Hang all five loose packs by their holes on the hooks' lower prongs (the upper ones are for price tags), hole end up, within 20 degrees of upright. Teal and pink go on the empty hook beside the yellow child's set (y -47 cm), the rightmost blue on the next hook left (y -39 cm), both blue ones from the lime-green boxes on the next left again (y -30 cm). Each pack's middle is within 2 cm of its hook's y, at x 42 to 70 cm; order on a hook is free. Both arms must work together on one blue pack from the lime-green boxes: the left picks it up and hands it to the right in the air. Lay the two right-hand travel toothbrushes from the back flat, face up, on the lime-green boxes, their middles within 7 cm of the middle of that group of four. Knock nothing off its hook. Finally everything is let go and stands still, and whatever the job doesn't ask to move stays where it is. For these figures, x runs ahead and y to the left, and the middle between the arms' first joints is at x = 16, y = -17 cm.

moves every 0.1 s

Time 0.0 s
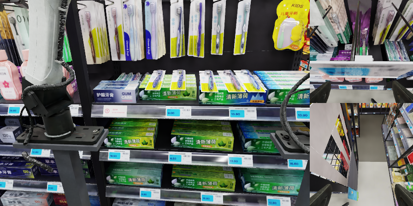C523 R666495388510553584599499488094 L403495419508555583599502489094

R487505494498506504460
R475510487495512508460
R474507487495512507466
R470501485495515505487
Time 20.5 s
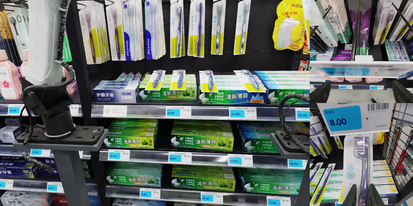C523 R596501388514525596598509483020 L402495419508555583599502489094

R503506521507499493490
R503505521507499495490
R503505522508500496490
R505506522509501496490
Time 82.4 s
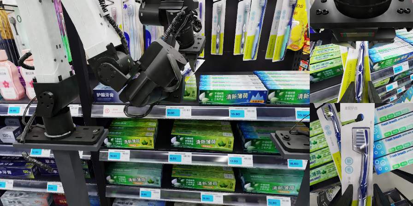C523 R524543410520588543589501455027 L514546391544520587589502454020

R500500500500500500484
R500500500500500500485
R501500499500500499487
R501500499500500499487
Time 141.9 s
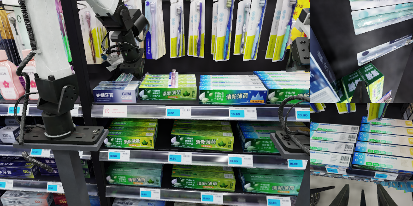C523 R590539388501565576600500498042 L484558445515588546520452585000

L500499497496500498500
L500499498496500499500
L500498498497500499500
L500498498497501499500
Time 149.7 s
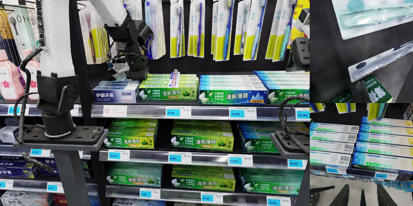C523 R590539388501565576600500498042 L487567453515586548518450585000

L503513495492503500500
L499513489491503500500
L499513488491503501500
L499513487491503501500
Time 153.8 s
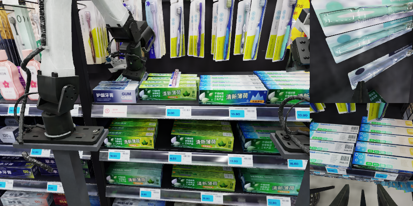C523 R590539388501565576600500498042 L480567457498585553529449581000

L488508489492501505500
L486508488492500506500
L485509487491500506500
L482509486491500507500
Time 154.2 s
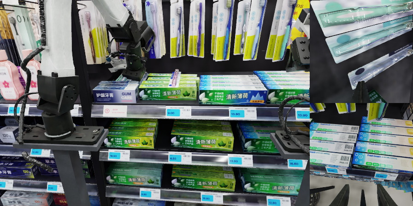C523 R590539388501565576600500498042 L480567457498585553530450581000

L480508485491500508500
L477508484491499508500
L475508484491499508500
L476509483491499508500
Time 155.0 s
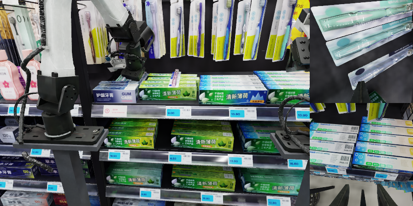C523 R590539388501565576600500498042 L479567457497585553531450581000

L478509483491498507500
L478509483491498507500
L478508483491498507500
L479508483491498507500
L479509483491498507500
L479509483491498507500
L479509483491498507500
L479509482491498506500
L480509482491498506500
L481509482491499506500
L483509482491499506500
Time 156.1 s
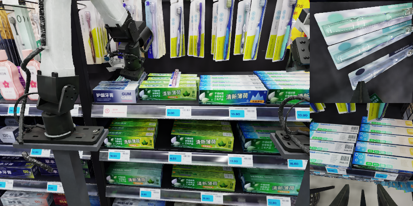C523 R590539388501565576600500498042 L478567457496585553531451581000

L484509482491499506500
L484509481491499506500
L485509481491499506500
L485509481491499505500
L485509481491499505500
L485509481491500505500
L486509482491500505500
L486509481491500505500
L486509482491499505500
L486509481491499505500
L486508481491499505500
L500500500500500500500
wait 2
L499501498
L496503494497500501500
L494505490495500502500
L492507487493500503500
L492507487493500503500
L491506486493500502500
L490506485492500501500
L488506483491500501500
L487506481489500501500
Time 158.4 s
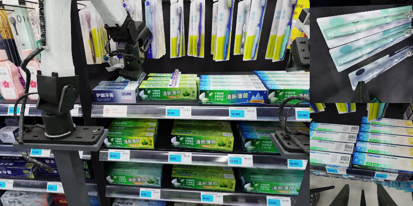C523 R590539388501565576600500498042 L476566457494585553531451582000

L488506479489501500500
L489507477488501500500
L489507478489501500500
L490507480489501500500
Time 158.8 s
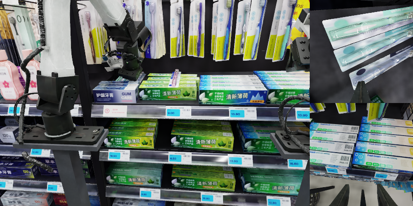C523 R590539388501565576600500498042 L476566456494586551531453582000

L490507481490500500500
L490506481490500500500
L490506482490500500500
L490506482490500500500
L490506482491500500500
L490506482491500500500
L490506482491500500500
L490506482491500500500
L490506482491500500500
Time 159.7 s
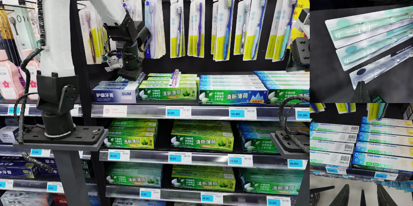C523 R590539388501565576600500498042 L476566455495587550531454583000

L490506484491500500500
L492506487493500500500
L495506492495500500500
L496506495496500501500
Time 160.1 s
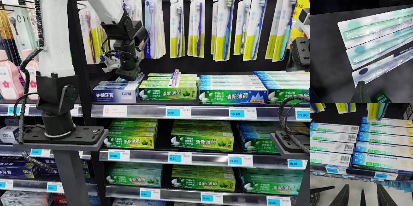C523 R590539388501565576600500498042 L474567453496588546531457585000

L496506495497500501500
L496506495497500501500
L496506495497500501500
L496506496497500501500
L497506496497500501500
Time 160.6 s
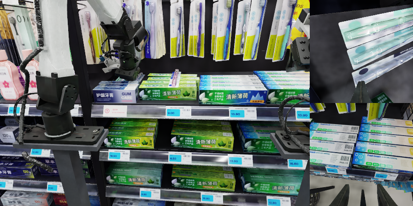C523 R590539388501565576600500498042 L474567452496589546531457585000

L497506496497500502500
L497505496497500502500
L497505496497500502500
L497505496497500502500
L497505496497500502500
L498495497500500501500
L499484499503500501500
L500475498505500500500
L504466499508500499500
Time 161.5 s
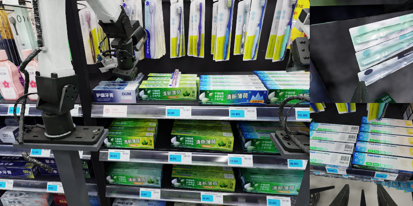C523 R590539388501565576600500498042 L472565450494590543531460587000

L507462499510507501500
L507465498511514503500
L506470495510519506500
L506473494510522507500
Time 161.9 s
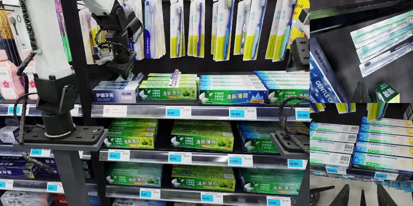C523 R590539388501565576600500498042 L470558446496589546541459582000

L509476499510525507529
L511479503510527507529
L513483506510529507518
L514484507510529507500
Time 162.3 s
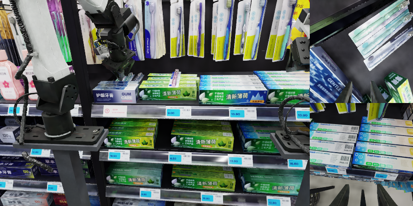C523 R590539388501565576600500498042 L469557443499588547563464569028

L513483509511529506500
L514483510512529506500
L514484511512530505500
L515485512513530505500
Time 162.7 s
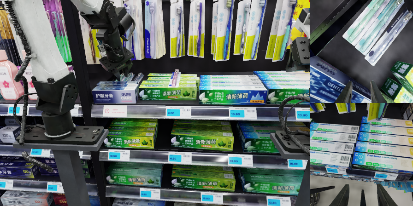C523 R590539388501565576600500498042 L468557441504588548581469550028

L514488514513530505500
L515491516513530505500
L514493517513529505500
L514494517512529506500
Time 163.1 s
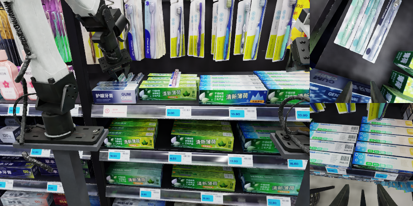C523 R590539388501565576600500498042 L468558442511587548593474526028

L514493516511522503500
L514495516511523503500
L515497516511524504500
L515496516511520503500
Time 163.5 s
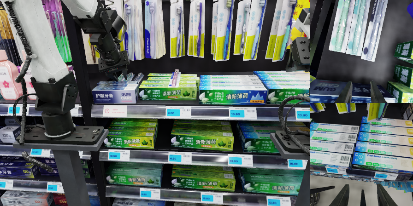C523 R590539388501565576600500498042 L468558442516586548598479506028

L514495515510514501500
L513494514509508499500
L513493514508505497500
L513493514508503497500
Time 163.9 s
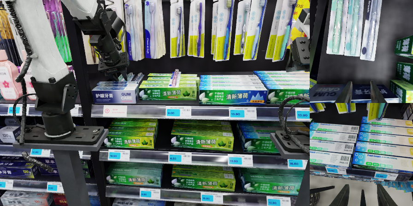C523 R590539388501565576600500498042 L468559442517586548598482499028

L513492514508503496500
L513492514508503496500
L513491514508502496500
L513491514508502496500
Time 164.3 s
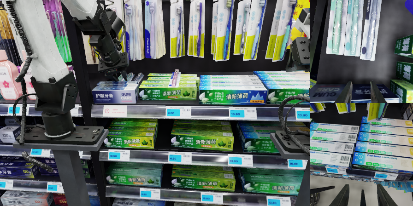C523 R590539388501565576600500498042 L468559442517586547598481498028

L513491514508502496500
L513491514508502496500
L514491514508502496500
L513491514508502496500
L513491514508502496500
L500500500500500500500
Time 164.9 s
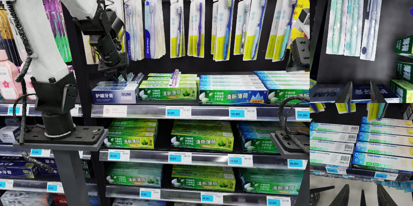C523 R590539388501565576600500498042 L468559442517586547598481498028

hold
hold
L505498501
L510495506504502498500
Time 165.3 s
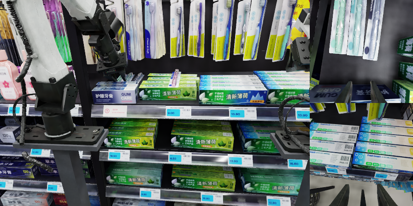C523 R590539388501565576600500498042 L466560442516587547598482500028

L517491514508503496500
L520488518510504495500
L519489516509503495500
L517489517509503495500
L517489516508503495500
L517489516508503495500
L517489516508503495500
L517489516509503495500
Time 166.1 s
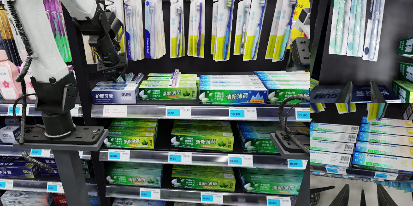C523 R590539388501565576600500498042 L467560443517587547598481500028

L517488516509503495500
L516488515508503496500
L515488514508502496500
L515488514508502496500
L515488514508502496500
L515488514508502496500
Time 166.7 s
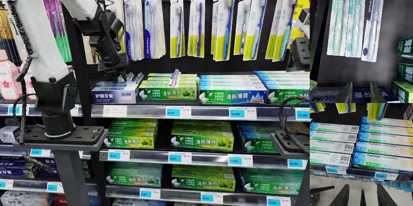C523 R590539388501565576600500498042 L467560443517586548598481499028

L514488514508502496500
L512489513507501496500
L508490512506501497500
L506490512506500497500
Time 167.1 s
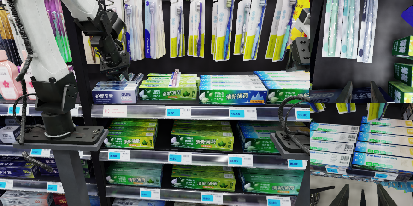C523 R590539388501565576600500498042 L469560443519586548598480496028

L506489512506500497500
L506489512506500497500
L505489512506500497500
L505489512506500497500
L505489512506499497500
L505489513506499497500
L505489513506499497500
L505489513506499498500
L506491516505500498500
L508493519504500498500
L510495522504499498500
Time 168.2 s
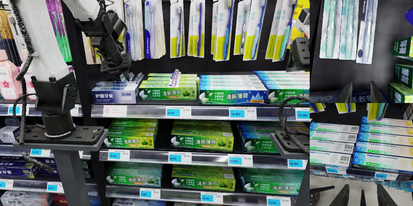C523 R590539388501565576600500498042 L470561444519586547598480497028

L510495523503499498500
L511495523503499498500
L511494523502499498500
L509492520503499498500
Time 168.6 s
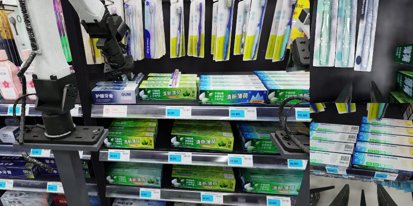C523 R590539388501565576600500498042 L471563448519588545598481497028

L509491519504499497500
L508492517504499497500
L509492518504499497500
L509492520505499497500
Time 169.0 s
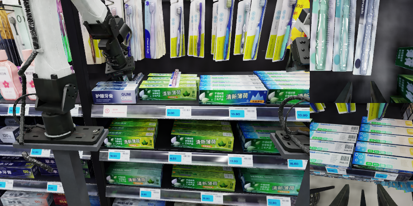C523 R590539388501565576600500498042 L472565449518588543598481497028

L509492521505499497500
L509493521506499497500
L509491519506499497500
L508489517506499497500
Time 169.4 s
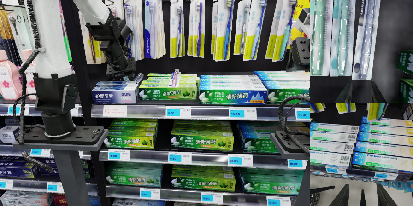C523 R590539388501565576600500498042 L472566450518589542598481497028

L507488516506499497500
L507487516506499497500
L507487516506499497500
L507487516506499497500
L507487516506499497500
L507487516506499497500
L507488515506499497500
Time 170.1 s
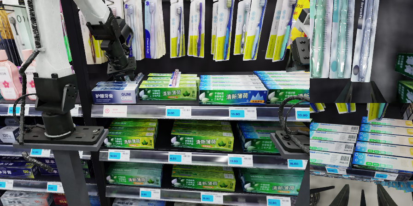C523 R590539388501565576600500498042 L473566451518588543598481497028

L506491512505499497500
L505491511505500498500
L505491511505500498500
L505491511505500498500
L505492511505500498500
L505491511505500498500
L505491511505500498500
L505491511505500498500
L505492511505500498500
L505491511505500498500
L505492510505500498500
L506492513505500498500
L508492516505500498500
L508491516505500498500
L509493517505500498500
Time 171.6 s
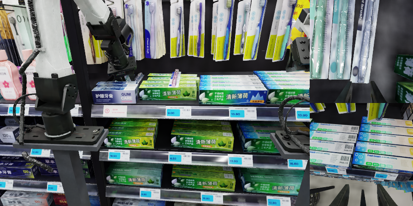C523 R590539388501565576600500498042 L473565452519588544598480498028

L509495518505500498500
L509496518505500498500
L509498517505501499500
L509499517505501499500
L509500517505501499500
L509500517504501499500
L509500517504501499500
L509500517504501499500
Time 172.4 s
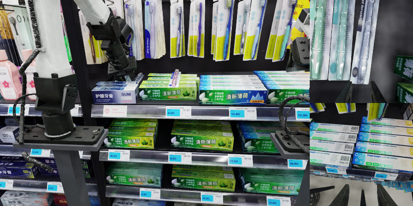C523 R590539388501565576600500498042 L473566452519588544598480499028

L509500516504501499500
L509500516504501499500
L508500516504501499500
L508500516504501499500
L509500516504501499500
L509500516504501499500
L509500516504501499500
L509500516504501499500
L508500516504501499500
L509500516504501499500
L509500516504501499500
L509500516504501499500
L501496508504501499500
L495492502504501499500
L494491500504501499500
L489486494506501498500
L486481489509501498500
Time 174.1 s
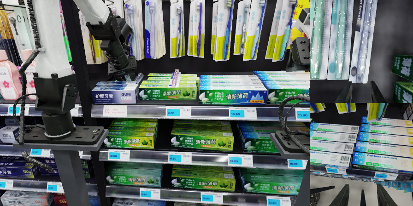C523 R590539388501565576600500498042 L473564452521586546598478497028

L484477483509501498500
L484480479508501499500
L488490483504501500500
L490499486
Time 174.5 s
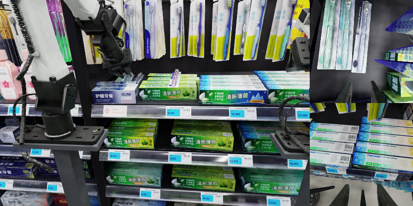C523 R590539388501565576600500498042 L472557449524581553597475495028

L491504490
L491506490
L491506490
L491506490
L491506490
L491506490
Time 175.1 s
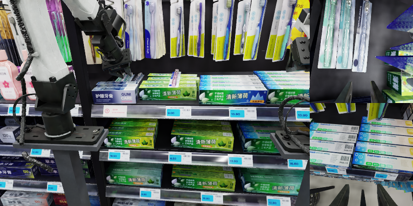C523 R590539388501565576600500498042 L471557448523582553597475495028

L492504492
L495501496
L498500498
L499501498
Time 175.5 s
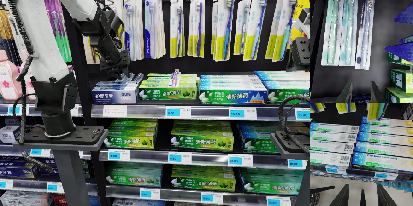C523 R590539388501565576600500498042 L470558447523582553597476495028

L499501498
L499501498
L499501498
L499501498
L499501498
L499501498
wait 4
L501504502498500501500
L502507505
L503510508496500502500
L505513511495500502500
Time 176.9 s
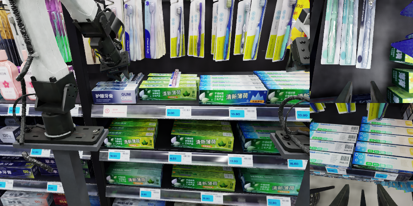C523 R590539388501565576600500498042 L469560447522583551597477495028

L506511515496500502500
L508507517497500502500
L507503514
L507504513
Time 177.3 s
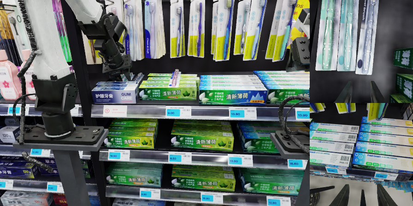C523 R590539388501565576600500498042 L470562449521585548597478496028

L506505512
L507506512499499502500
L508505514
L509503515
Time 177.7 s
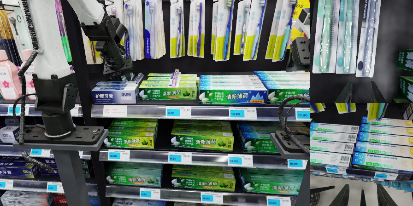C523 R590539388501565576600500498042 L471565450521586546598479497028

L511504515
L510503514
L508501513
L507500511
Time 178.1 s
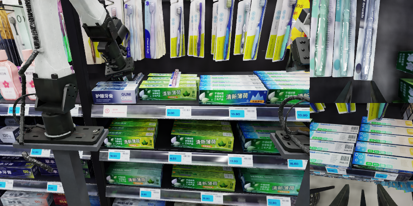C523 R590539388501565576600500498042 L472566451521587545598479496028

L506499511
L506499511
L506499511
L506499511
L506499511
L505499510
L503498508
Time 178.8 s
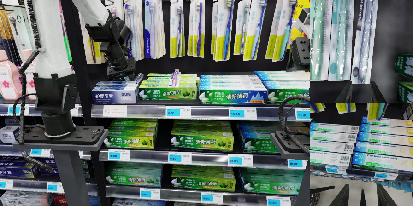C523 R590539388501565576600500498042 L473566452520587546598479496028

L501498506
L500498504
L500499502
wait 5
L503500502
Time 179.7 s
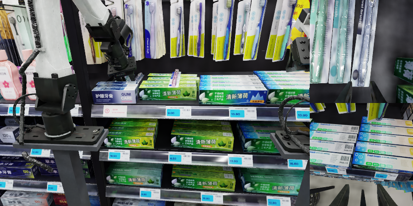C523 R590539388501565576600500498042 L473566453519586547598479497028

L505501502
L504503502
L502505502
L502507501
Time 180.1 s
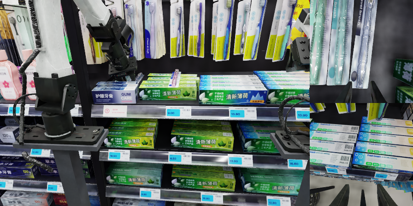C523 R590539388501565576600500498042 L474566454519586547598479497028

L502509500
L502509500
L502509500
L502509499
L502509499
L502509499
L502509499
L502509499
L502509499
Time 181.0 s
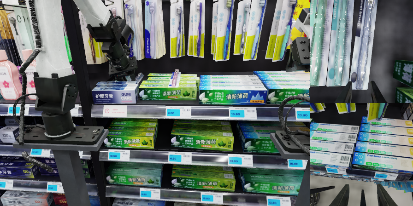C523 R590539388501565576600500498042 L474566454519585548598479497028

L502509499
L502509498
L501509496
L500508495497501501500
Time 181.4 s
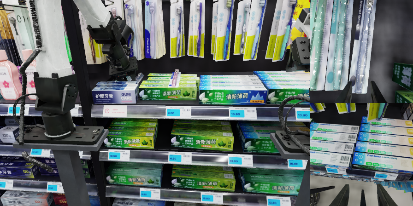C523 R590539388501565576600500498042 L474566456520584550598478497028

L500508494496501501500
L500508493496501501500
L500508493496501502500
L499505493497499501500
L498501492498497501500
L499503492498497501500
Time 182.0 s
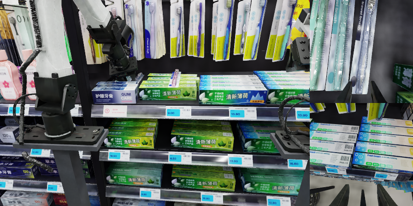C523 R590539388501565576600500498042 L474566456519584551598478499028

L500506491
L501507491
L502509490
L501508490497501501500
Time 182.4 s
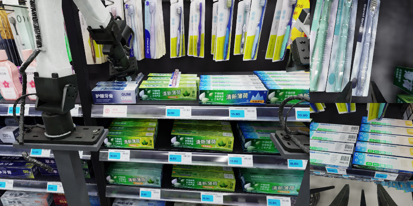C523 R590539388501565576600500498042 L474566457518583552598478501028

L501508489497501501500
L500508487496501502500
L500508487496501502500
L500508487496501502500
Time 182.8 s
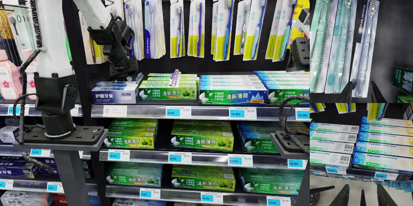C523 R590539388501565576600500498042 L474566457518583553598478501028

L500508487496501502500
L499508487496501502500
L499507487495501502500
L498507488495501501500
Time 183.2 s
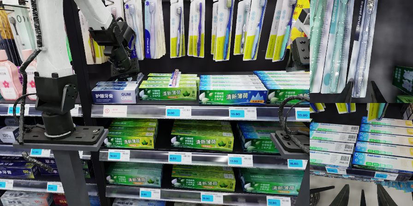C523 R590539388501565576600500498042 L475567456518583552598478500028

L496504489496500501500
L495502490497501501500
L495502490497501501500
L495502490497501501500
L495502490497501501500
L495502490497500501500
L495502490497500501500
L495502490497500501500
L495502490497501501500
L495502490497501501500
L495502490497500501500
L495503491497500501500
L495504491497500501500
L495504491497500501495
L495505491497500501495
